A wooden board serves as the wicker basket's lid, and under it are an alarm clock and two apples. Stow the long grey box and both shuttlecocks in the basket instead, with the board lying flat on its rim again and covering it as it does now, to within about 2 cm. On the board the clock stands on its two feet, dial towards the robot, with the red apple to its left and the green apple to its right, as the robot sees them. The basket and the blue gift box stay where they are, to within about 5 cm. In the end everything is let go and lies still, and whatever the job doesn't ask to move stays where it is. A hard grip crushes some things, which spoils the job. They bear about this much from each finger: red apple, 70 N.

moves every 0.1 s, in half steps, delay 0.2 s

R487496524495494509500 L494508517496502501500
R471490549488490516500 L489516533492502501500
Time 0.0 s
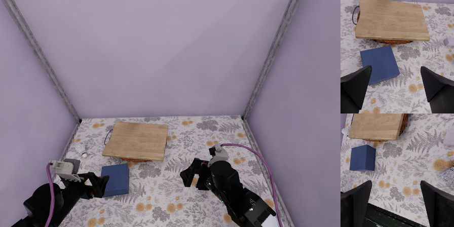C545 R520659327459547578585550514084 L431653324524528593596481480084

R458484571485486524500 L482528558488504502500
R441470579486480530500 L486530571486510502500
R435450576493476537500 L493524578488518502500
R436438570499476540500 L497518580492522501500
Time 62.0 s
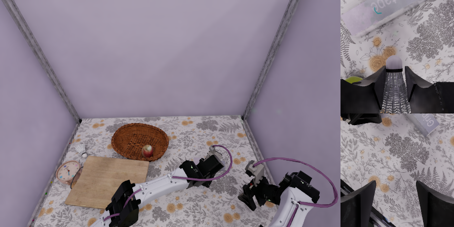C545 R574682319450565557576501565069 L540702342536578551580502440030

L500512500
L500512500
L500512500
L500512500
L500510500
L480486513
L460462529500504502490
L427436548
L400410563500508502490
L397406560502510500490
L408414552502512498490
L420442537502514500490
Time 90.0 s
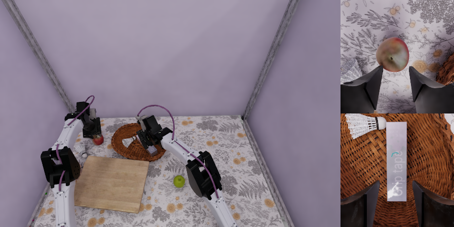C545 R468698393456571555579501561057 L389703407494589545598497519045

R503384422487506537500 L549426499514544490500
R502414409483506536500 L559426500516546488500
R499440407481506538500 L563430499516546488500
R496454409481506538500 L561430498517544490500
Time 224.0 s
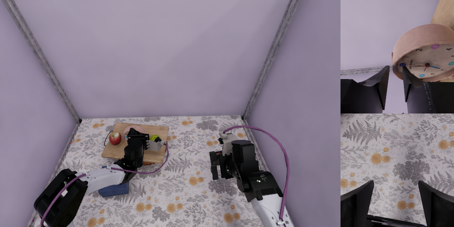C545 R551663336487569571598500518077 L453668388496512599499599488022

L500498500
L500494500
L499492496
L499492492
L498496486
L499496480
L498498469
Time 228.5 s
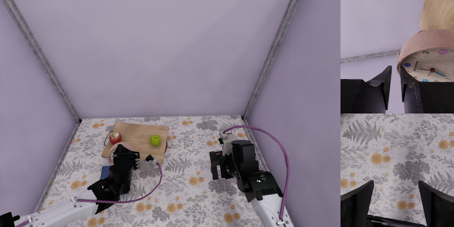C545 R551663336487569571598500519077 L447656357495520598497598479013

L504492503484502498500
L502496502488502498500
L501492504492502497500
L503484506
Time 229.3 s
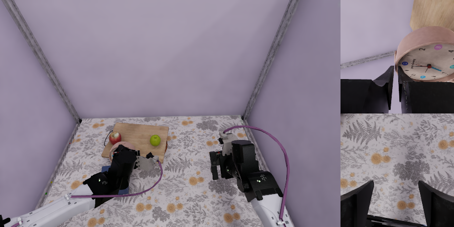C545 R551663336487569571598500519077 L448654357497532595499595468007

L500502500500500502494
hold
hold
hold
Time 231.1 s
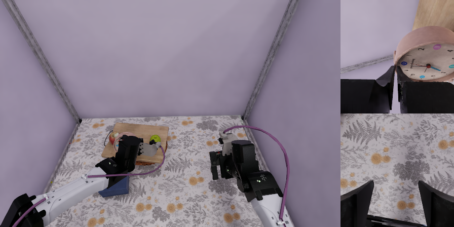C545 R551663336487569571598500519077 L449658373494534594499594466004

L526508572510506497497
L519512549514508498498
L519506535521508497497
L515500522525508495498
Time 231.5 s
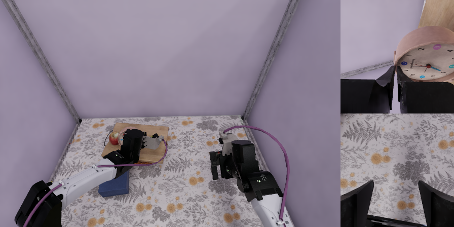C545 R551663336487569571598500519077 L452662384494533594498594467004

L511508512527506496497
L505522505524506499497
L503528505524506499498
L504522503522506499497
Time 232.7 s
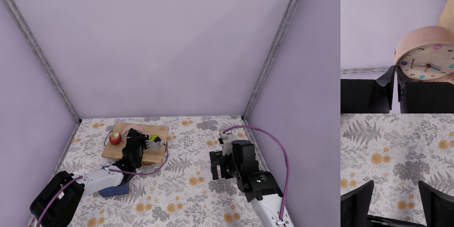C545 R551663336487569571598500519077 L453664387499508600501600492004

L499534496
L499530496
L499524496
L499520496
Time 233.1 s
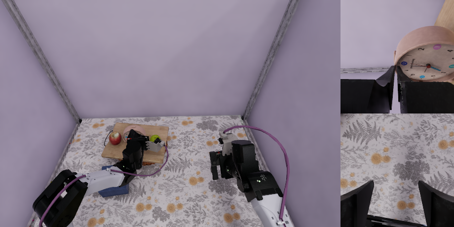C545 R551663336487569571598500519077 L454666387499508600502600492004

L499520496
L499522496
L499522496
L500520498
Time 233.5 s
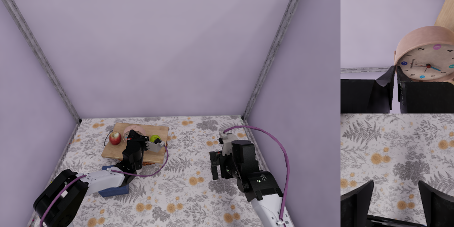C545 R551663336487569571598500519077 L453667387499507600502600493004

L500518500
L500518500
L502518500495502503497
L502518500494500503497
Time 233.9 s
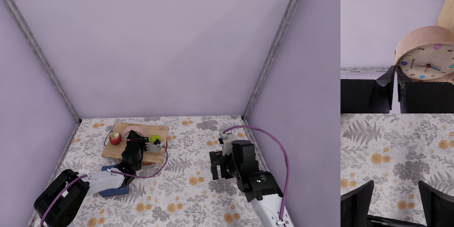C545 R551663336487569571598500519077 L453667386500505600502600495004

L502516500494500503497
L500516500494500503498
L500516500494500503498
L500516500494500503498
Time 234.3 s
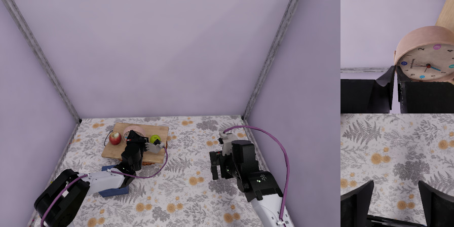C545 R551663336487569571598500519077 L453667386500505600501600495004

L502516500494500503498
L500514500494500503497
L500514500494500503498
L500514500494500503497
L500514500495500503498
L500514500
L500514500
L500514500
L500514500
L500512500
L500512500
L500512500
L500510500
L500510500
L500510500
L500510500
L500510500
L500508500
L500510498
L500508500
L500510500
L500510500
L500510500496500501514
L500508498496500501511
L500508500498500502510
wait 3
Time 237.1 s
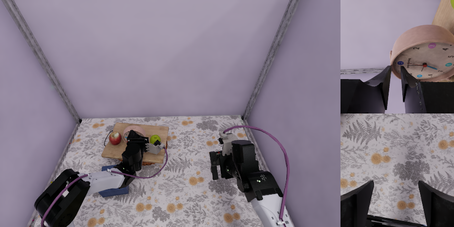C545 R551663336487569571598500519077 L453668386500507600500600493016

L500494500500500498510
L500490500500500498510
L500490500500500498508
L500482500505500497500
L501480494505498497500
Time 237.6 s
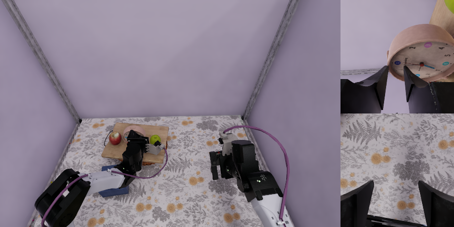C545 R551663336487569571598500519077 L453670386500509600499600491027

L503480490505494497500
L504480484505492497500
L505480478505488497500
L506478475506486497500
L506478471506484497500
L506476469507484495500
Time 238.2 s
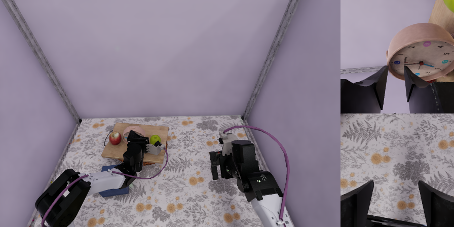C545 R551663336487569571598500519077 L453670385497509600498600491028

L507476467507484495500
L502470458509488495500
L499466447509492493500
L494456426509496493500
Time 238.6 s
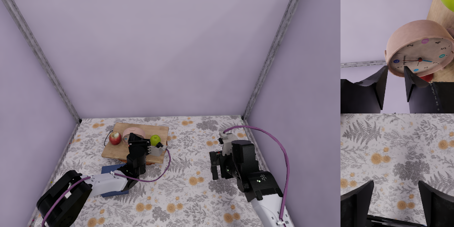C545 R551663336487569571598500519077 L454670381489509599496599491028

L488446414509498491500
L485440429512498489500
L484414441519496482500
L484388451528494474500
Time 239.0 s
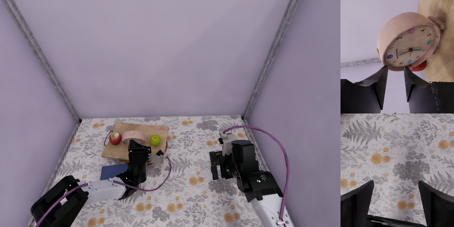C545 R551663336487569571598500519077 L454676370490516598488598482027

L481380451530492472500
L480384455530492470500
L487396466528494472500
L485400462528494474500
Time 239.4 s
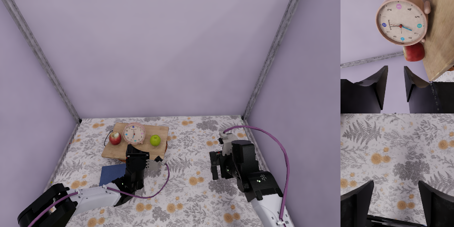C545 R551663336487569571598500519077 L452672365489517598487598482027

L480396453526494473500
L484400457528494472500
L486402468528494472500
L488412482528492470500
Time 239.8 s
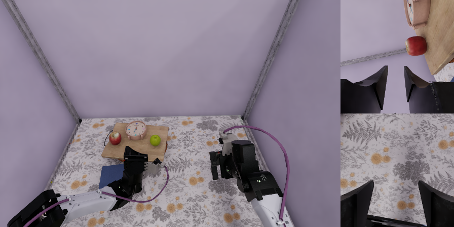C545 R551663336487569571598500519077 L451668360490516598486597482027

L490424486526494473500
L489424488526494471500
L491422489526494471500
L493424491526496471500
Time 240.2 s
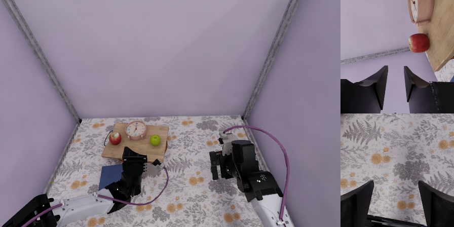C545 R551663336487569571598500519077 L451667359489515598487598483027

L495434495524496475500
L500450498519498478500
L504470503512500486500
L506482503508502489500
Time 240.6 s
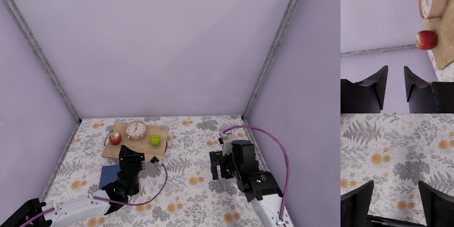C545 R551663336487569571598500519077 L449660357487510599494599490027

L505486505507502493500
L505488505505502495500
L506492503
L506496503
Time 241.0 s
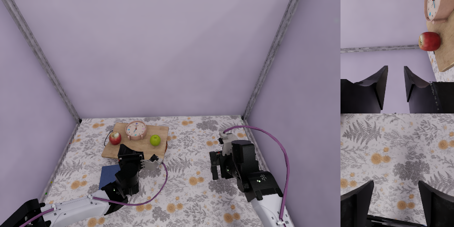C545 R551663336487569571598500519077 L449658357487506599499600494027

L506498503
L504498503
L504500503
hold
hold
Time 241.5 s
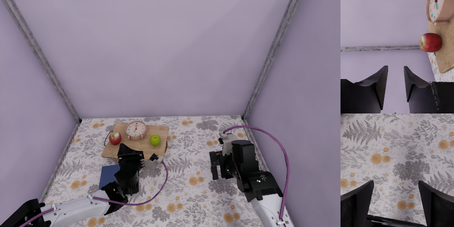C545 R551663336487569571598500519077 L449657358487505599500600495027

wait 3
L503506506494500497500
L504510513491498493500
L507516523484498482500
L510528532478496473500
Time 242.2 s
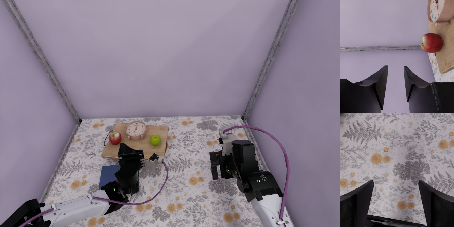C545 R551663336487569571598500519077 L450656358487505599501600495027

L510542542468494465500
L507556549463492461500
L506566547459492460500
L504574545455492458500
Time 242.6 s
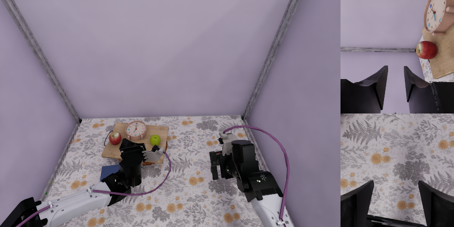C545 R551663336487569571598500519077 L453654363487513598516598489027

L504576541453492457500
L507572539454492455500
L507570537456492456500
L507570535456492456500
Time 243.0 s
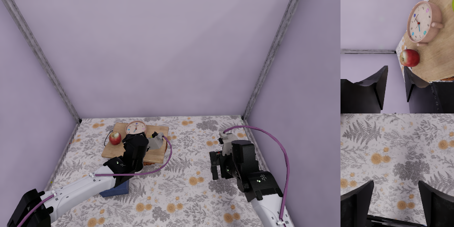C545 R551663336487569571598500519077 L455658372489531594537589474027

L509570536454492453500
L510568534454492453500
L511564534454492453500
L512564530454492453500
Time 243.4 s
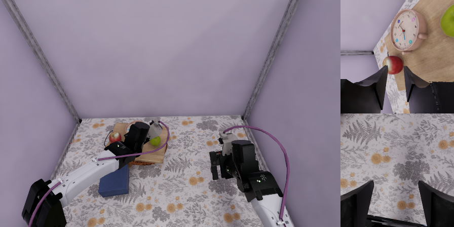C545 R551663336487569571598500519077 L457664381496551586559571461027

L514562530454492453500
L512562530454492453500
L512560528454492453500
L513556524456492456500
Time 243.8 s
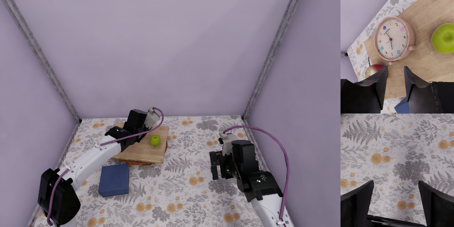C545 R551663336487569571598500519077 L459668389506564576574548454027

L511550510464494467500
L512546504468494471500
L510542499469496474500
L509534507473496476500
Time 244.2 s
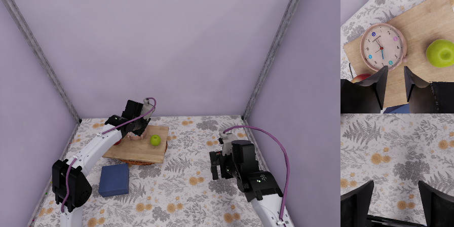C545 R551663336487569571598500519077 L460672395515572568583528452027

L503534508477496479500
L495534503478496485500
L498534500480496485500
L501530504480496485500
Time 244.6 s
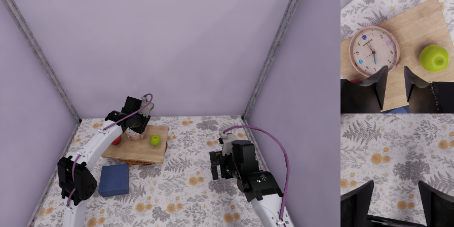C545 R551663336487569571598500519077 L461674397523576561586513451027

L501528506480496483500
L499528506482496487500
L494528497485496492500
L493526491486498496500
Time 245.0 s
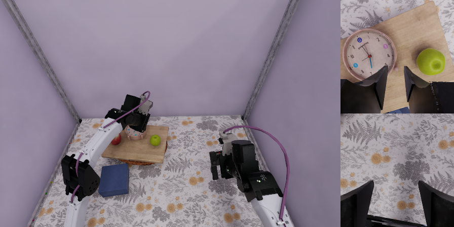C545 R551663336487569571598500519077 L463675399528576558587505452027

L495524491490498499500
L493522491490500499500
L493522493492498499500
L493520495492498499500
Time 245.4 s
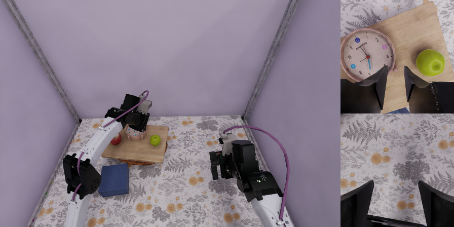C545 R551663336487569571598500519077 L463676399529577557588503452027

L492520497494498501500
L495520495494500501500
L497518495
L501516496
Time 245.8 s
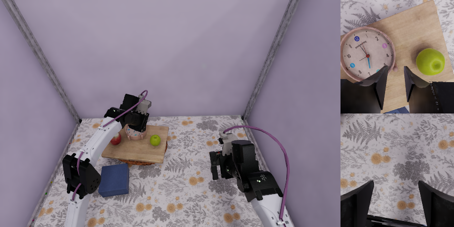C545 R551663336487569571598500519077 L462676399529578556588501453027

L500510498
hold
hold
hold
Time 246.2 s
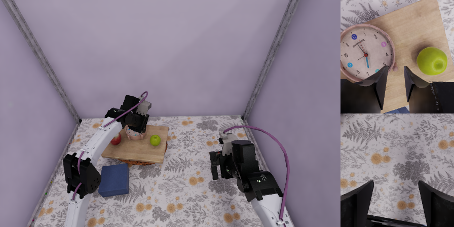C545 R551663336487569571598500519077 L462678398529579554588500453027

hold
L498510512
L499522524502498500500
L500530528
L504530531
L508514529506500499500
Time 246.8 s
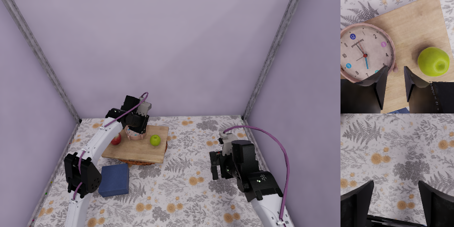C545 R551663336487569571598500519077 L461683399528581552588500453027

L510502530510500497500
L510504528510500497500
L512510528508500497500
L509512523506500499500
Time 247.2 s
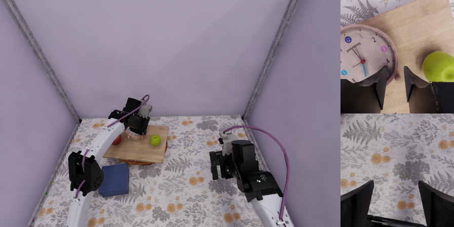C545 R551663336487569571598500519077 L462686401528581552588500453027

L508512517
L506512513
L505512511
L505512511502500500487
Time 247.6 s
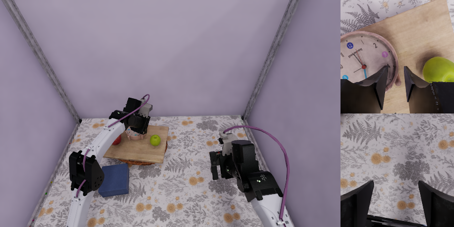C545 R551663336487569571598500519077 L462686402528579554588500453027

L505510509502500500487
L503510505500500502477
L502510498498500502485
L499510496496500501492
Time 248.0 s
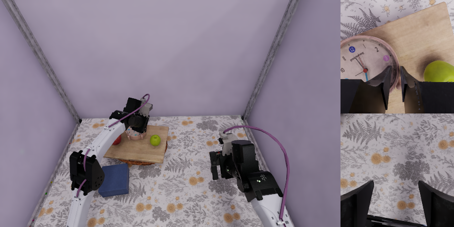C545 R551663336487569571598500519077 L463686404529578555588500453009

L497508494495500503493
L497490492495500503493
L495472491
L493448479
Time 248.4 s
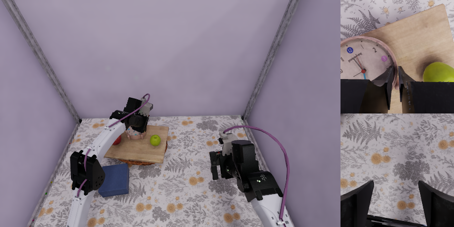C545 R551663336487569571598500519077 L463686405529578556588500453008

L489426466
L484404453
L482382451
L488388468510500497493
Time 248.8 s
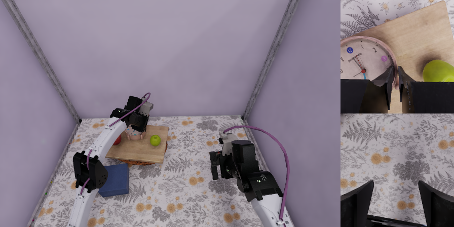C545 R551663336487569571598500519077 L462685402527582550588499453009

L494400485517500494493
L499420494517500494493
L500424498517500494493
L502414500521500493493
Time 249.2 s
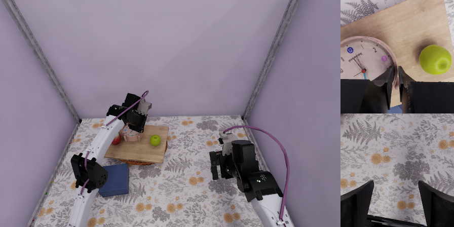C545 R551663336487569571598500519077 L461681398526584547588499453008

L501412504523500493493
L503412506523500493493
L501416506521500493493
L501424506519500495493
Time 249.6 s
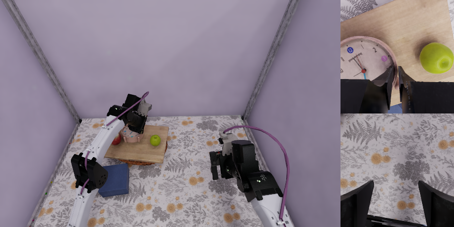C545 R551663336487569571598500519077 L461680397526585547588499453008

L501438506517500494493
L501458504512500498493
L498484500
L500510500
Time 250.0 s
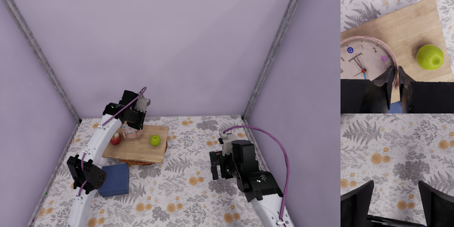C545 R551663336487569571598500519077 L461671398528580553588500453008

L500532502494500503493
L500538500492500503493
L500530502492500503493
L500526502494500501493
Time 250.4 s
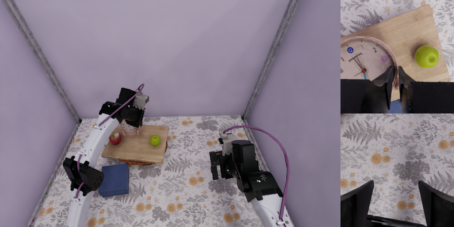C545 R551663336487569571598500519077 L461667398529578556588500453008

L502518502
L502518500
L502518500
L500518500
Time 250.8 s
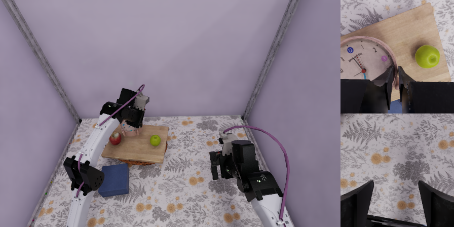C545 R551663336487569571598500519077 L461668398529578555588500453008

L500514500
L500508500
hold
hold
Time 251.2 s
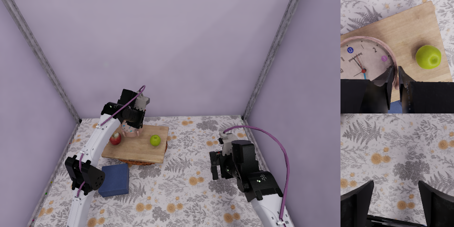C545 R551663336487569571598500519077 L461670398529579554588500453008

hold
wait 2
L502486472
L504474444500498500493
L501468446
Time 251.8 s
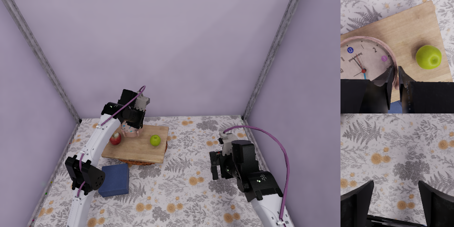C545 R551663336487569571598500519077 L461671398528580554588500453008

L507424436513496496493
L512390441525496491493
L506396438523494491493
L508412428519494491493
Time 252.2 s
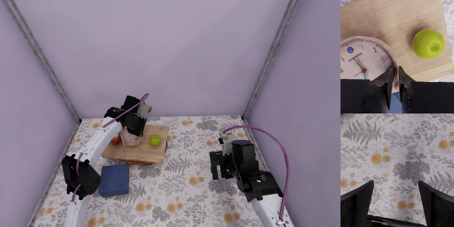C545 R551663336487569571598500519077 L461677389526585546588499453008

L510430429517494492493
L509452418513494494493
L509458437513494494493
L513460437513494492493
